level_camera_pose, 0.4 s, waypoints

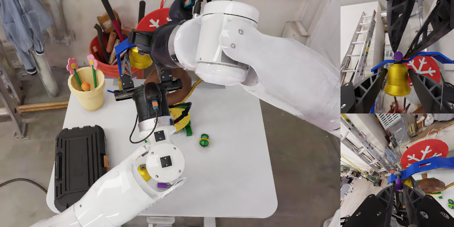R -41 473 482, -50 63 60, 85 48 20, 13. L -49 514 508, -21 -36 91, 97 -2 22, 55. Camera 868, 3 83 56, 100 -3 0
R490618370450563560585548520013 L488629377479464591597498522055

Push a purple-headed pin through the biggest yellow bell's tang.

R490618370450563560585548520028 L488629377479464591597499522056
